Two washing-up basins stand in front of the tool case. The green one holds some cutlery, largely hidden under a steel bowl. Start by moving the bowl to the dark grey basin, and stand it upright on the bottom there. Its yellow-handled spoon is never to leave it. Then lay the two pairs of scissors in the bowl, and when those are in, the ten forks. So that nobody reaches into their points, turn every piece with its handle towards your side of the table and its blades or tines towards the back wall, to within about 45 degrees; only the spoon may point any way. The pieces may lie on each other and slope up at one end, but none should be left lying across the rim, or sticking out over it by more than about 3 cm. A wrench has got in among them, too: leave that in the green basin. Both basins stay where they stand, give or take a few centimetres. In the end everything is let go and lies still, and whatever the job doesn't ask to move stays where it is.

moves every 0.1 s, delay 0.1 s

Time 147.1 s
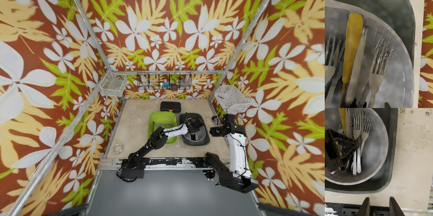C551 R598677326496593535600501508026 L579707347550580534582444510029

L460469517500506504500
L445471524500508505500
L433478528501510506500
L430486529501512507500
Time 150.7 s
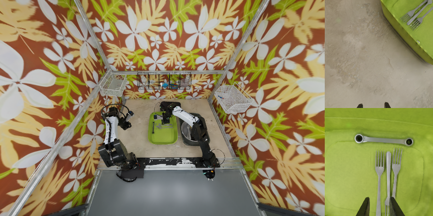C551 R498698361465593496493502600026 L426685349525593528576500434029

hold
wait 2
R512500501500501498500
R524499502501501496500
R544498502501502492500
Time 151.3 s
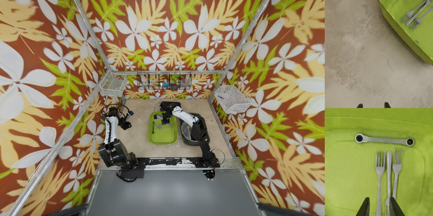C551 R498699360465594495493503600026 L426684349525593528575499434029

R559492503502502490500
R561482507505503491500
R555478508506502492500
R535482504506500495500
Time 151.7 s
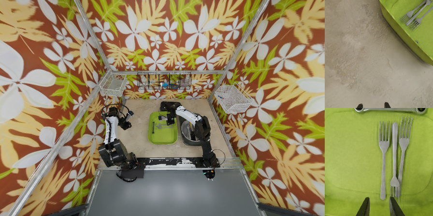C551 R512701361474596493495506600026 L426684349525593528575499434029

R521488501504500496500
R513492499503500497500
R510491499502500498500
R509491499
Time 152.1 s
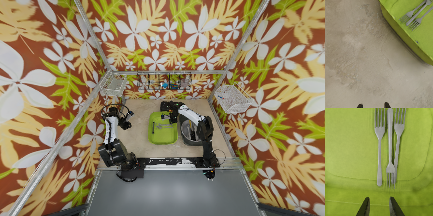C551 R517700362476597495495504600026 L426684349525593528575499434029

R509491499
R507491499
R505492499
R502495500
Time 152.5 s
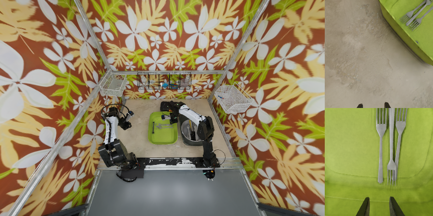C551 R519698361477597496495503600026 L426684349525593528575500434029

hold
R500502500
R500502500
R500502500
R499502500
R499502500
R500502500
R500502501
R500502500
hold
R499502500
R499502500
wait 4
R497514500
R494527500
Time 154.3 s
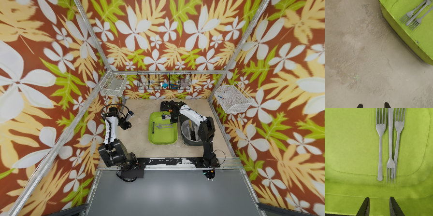C551 R519697361478597497495502600026 L426684349525593528575500434029

R491545501
R486555505502501501500
R482552507503502502500
R481544508504502503500
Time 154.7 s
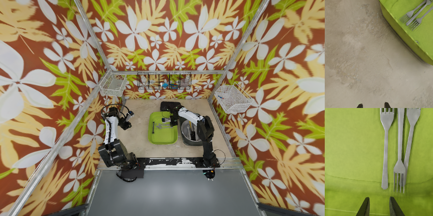C551 R520711359480598493495506600026 L426684349525593528575500434029

R482528510505502503500
R485518510505502503500
R489514508504501502500
R492514505503501501500
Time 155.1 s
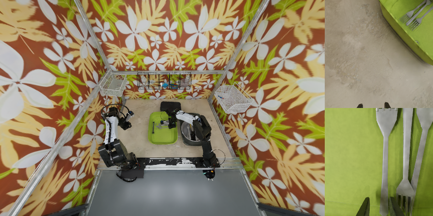C551 R516720360479598495495504600026 L426684349525593528575500434029

R495514502
R496513501
R496509501
R496506501
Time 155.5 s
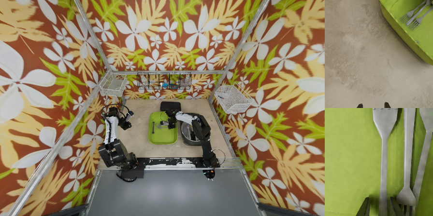C551 R516723360478598496495503600026 L426684349525593528575500434029

R496506501
R496506502
R497506502
R496506502
R496506502
R496506501
R496506501
R496506502
R497506502501501501474
R496506501501501501474
R497506500501501500485
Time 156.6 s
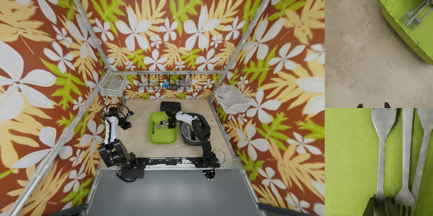C551 R515723361478597497495502600015 L426684349525593528575500434029

R497506500501501500485
R497506500501501500485
R497506500
R497506500
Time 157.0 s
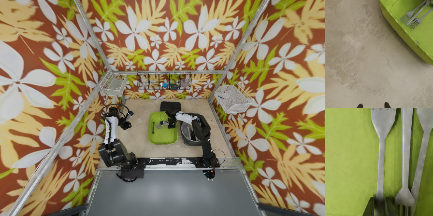C551 R515723361478597497496502600015 L426684349525593528575500434029

R498506500
R497505500
R497506500
R497506500
R497506500
R497506500
R497499500
R497492501
R499473501
R501455502
R506433503501502501490
R512418503502503501490
R527419499502511501490
